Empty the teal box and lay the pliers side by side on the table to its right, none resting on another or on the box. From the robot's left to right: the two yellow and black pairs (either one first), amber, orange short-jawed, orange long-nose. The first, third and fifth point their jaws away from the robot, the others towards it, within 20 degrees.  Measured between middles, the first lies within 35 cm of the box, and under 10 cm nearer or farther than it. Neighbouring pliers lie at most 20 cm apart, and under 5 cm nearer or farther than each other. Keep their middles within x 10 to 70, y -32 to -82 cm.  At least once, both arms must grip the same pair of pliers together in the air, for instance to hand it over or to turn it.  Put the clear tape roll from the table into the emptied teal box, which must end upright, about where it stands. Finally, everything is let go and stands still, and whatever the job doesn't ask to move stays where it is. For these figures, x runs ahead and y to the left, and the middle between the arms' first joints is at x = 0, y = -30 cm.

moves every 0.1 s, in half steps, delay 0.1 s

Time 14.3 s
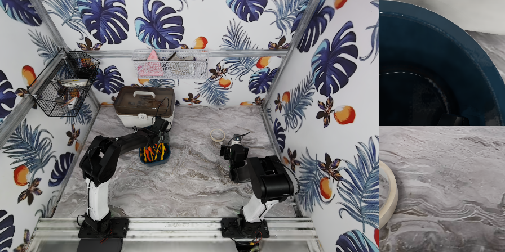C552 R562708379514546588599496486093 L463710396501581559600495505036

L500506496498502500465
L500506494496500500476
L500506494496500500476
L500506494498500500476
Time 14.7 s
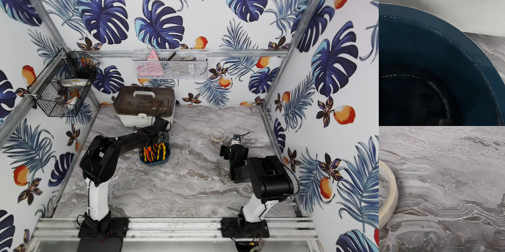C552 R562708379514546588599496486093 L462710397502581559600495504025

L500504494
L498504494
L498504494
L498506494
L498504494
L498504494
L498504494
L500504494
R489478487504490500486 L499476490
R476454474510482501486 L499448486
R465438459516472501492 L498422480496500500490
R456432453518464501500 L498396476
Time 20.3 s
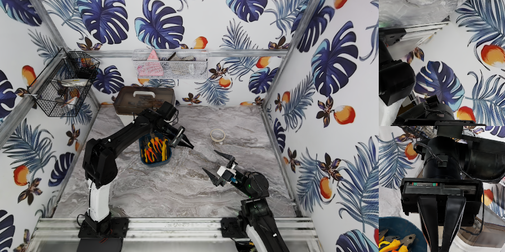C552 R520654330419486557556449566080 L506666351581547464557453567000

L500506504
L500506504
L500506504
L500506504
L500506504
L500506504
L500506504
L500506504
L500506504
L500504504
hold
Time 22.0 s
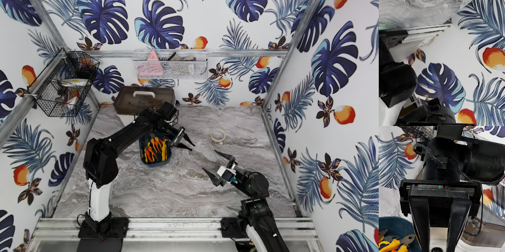C552 R520654330419486557556449566080 L506667352579549464559454567028

L445500516539498539506
L435498517541498541500
L431492517543498543500
L427488516545498543500
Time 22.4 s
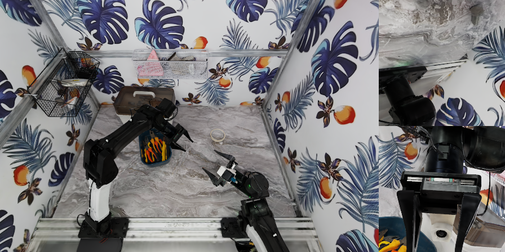C552 R520654330419486557556449566080 L501669355570567474566454559045

L425482516547500542500
L425478516548502544500
L427478518548502544500
L427480518546504545500
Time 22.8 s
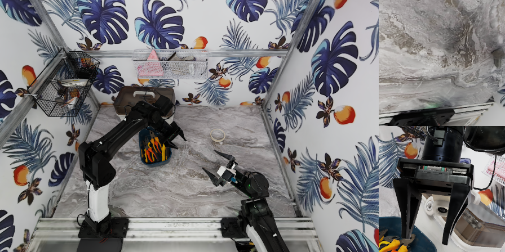C552 R520654330419486557556449566080 L493669357557581486574457551045

L429480514544504547500
L431478513544506547500
L429474516544508547500
L427472516544508549500
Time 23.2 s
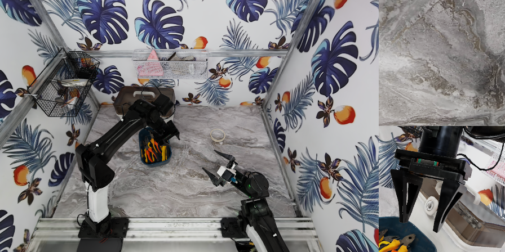C552 R520654330419486557556449566080 L484669361536593502584466541045

L427470520544508549500
L427470520544508549500
L429468520542508547500
L441470515535504537500
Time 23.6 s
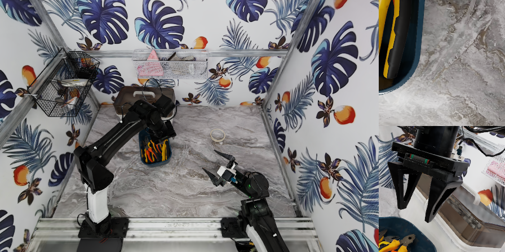C552 R520654330419486557556449566080 L476669363516597517592479532045

L443474510529504534500
L446480508525504532500
L450482508522504530500
L456480505522504528500
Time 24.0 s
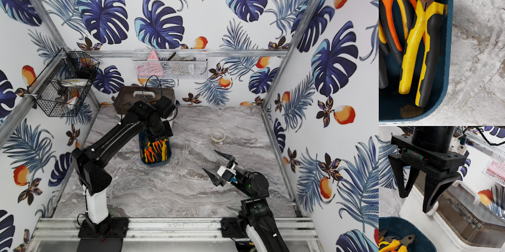C552 R520654330419486557556449566080 L471667366503596527595489528045

L464478503520502523500
L466476503520502521500
L464474505520502521500
L468476502517502517500
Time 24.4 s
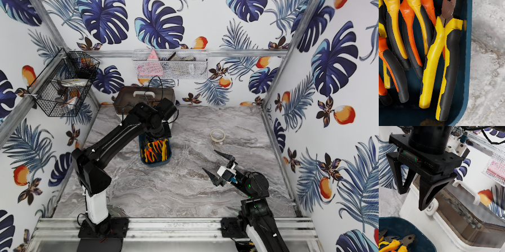C552 R520654330419486557556449566080 L468668366495595532596497526045

L472474504517502515500
L474476502517502513500
L478476502515502511500
L480476502513500509500
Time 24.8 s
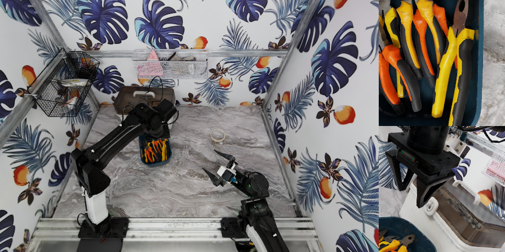C552 R520654330419486557556449566080 L465667367490593535597501525045

L484474501513500507500
L486476501512500505500
L486476499512500505500
L486476499512500505500
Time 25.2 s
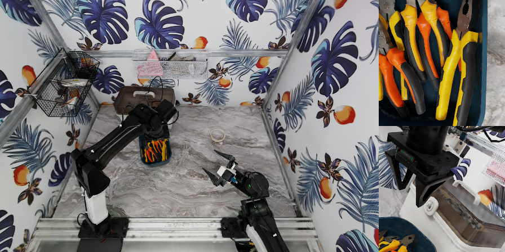C552 R520654330419486557556449566080 L465667367489593536597502525045

L488478499510500503500
L492486501506500502500
L496496502
L498504502
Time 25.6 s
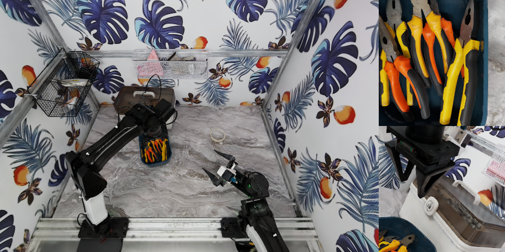C552 R520654330419486557556449566080 L463664367488591541597502525045

L500506500
L500506500
L500504500
hold
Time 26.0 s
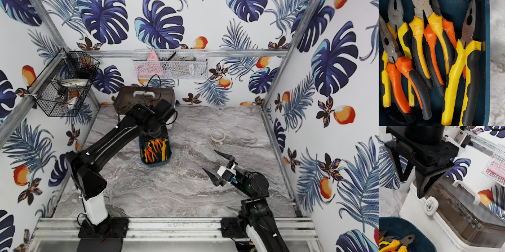C552 R520654330419486557556449566080 L463664367487591541597503525045

hold
L490516503497506486500
L478530506496512470500
L472536506495516456500
L477524518500518446500
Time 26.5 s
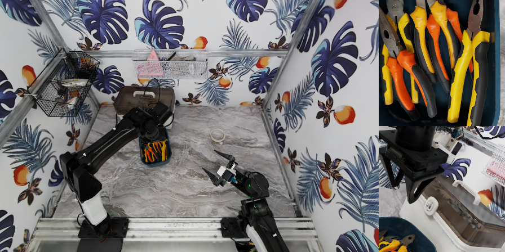C552 R520654330419486557556449566080 L459670365492593537597500523045

L496518522501522440500
L506522524501526438500
L508524523501528438500
L506524522503530438500
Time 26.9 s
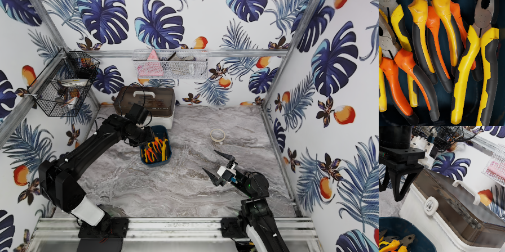C552 R520654330419486557556449566080 L451676367515593533595477519045

L506518520505530435500
L507512517505530435500
L505508518507530435500
L507506515507530437500
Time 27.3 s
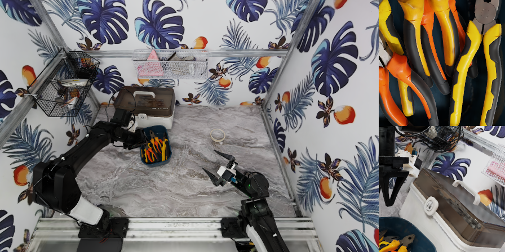C552 R520654330419486557556449566080 L446684368541587528588454514045

L513500513506526451500
L515506509505526456500
L513506507503522460500
L506510504501520462500
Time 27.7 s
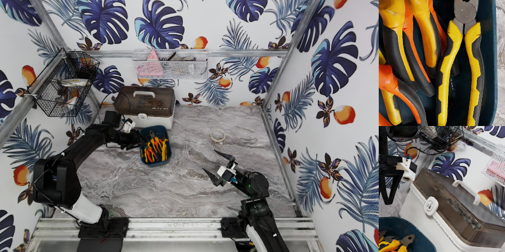C552 R520654330419486557556449566080 L444686370560576525577437507045

L502510504501516466500
L508504501502514472500
L508502501502512472500
L504502504500512472500
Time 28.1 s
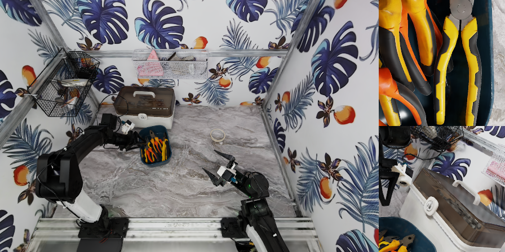C552 R520654330419486557556449566080 L443689370568570522571430504045

L502504504500510474500
L502504502498510476500
L504498500500510478500
L506496500500508480500
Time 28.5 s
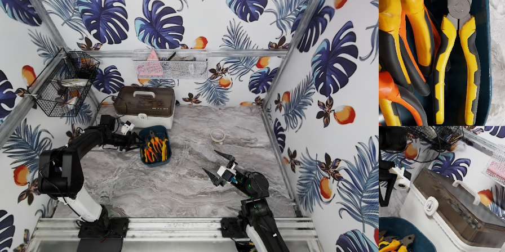C552 R520654330419486557556449566080 L442690371574564519565424501045

L508494499499506482500
L508492499497504484500
L508494499497504486500
L508494499497502486500
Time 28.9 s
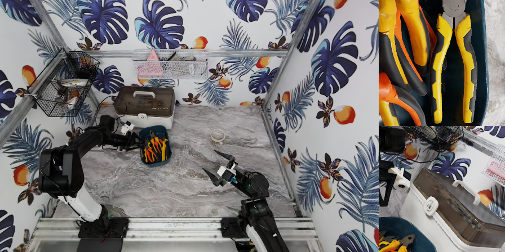C552 R520654330419486557556449566080 L442690371576562518564423499045

L506494500497502488500
L506494500497502490500
L504494502497502492500
L502494502
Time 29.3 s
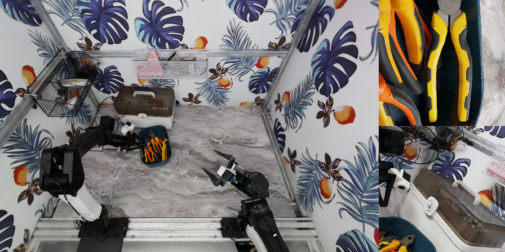C552 R520654330419486557556449566080 L442691371578560517561421500045

L502492504
L500494504
L500496502
hold
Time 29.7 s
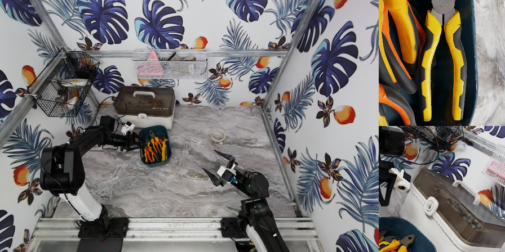C552 R520654330419486557556449566080 L443690371580558516559419500045

hold
hold
L523508492502500502481
L545516484502500502481
L563524479504498504490
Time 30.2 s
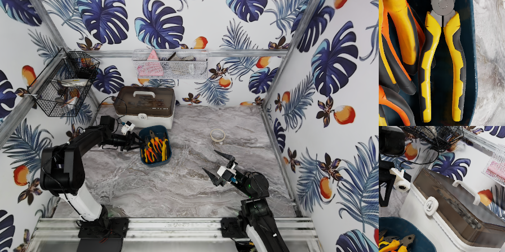C552 R520654330419486557556449566080 L443690371580558516559419500032

L570524475504498504500
L565518489508494503500
L558518500510492503500
L557526508508490503500
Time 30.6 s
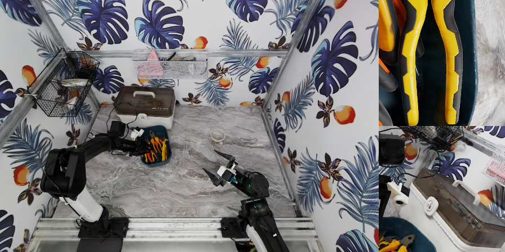C552 R520654330419486557556449566080 L455695365581558513558419500027

L557532512506490504500
L554534518506490504500
L548540520504492504500
L529538518502492504500
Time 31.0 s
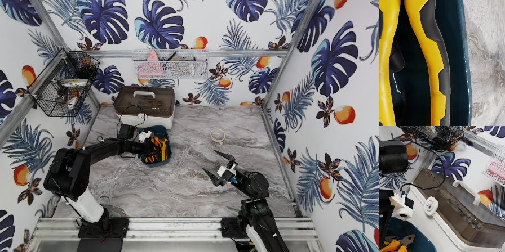C552 R520654330419486557556449566080 L463698365580557515558419498027

L525532518502492504500
L523524518504492504500
L521520516504492504500
L521518514504494504500
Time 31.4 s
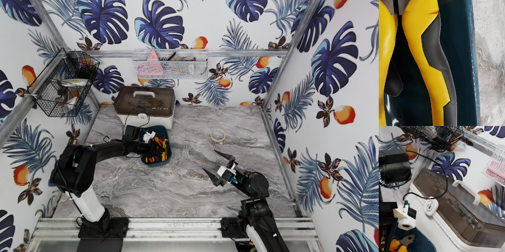C552 R520654330419486557556449566080 L468702367580558516559419499027

L519514517504494504500
L517512517506494502500
L519512517506494502500
L519510519506494502500
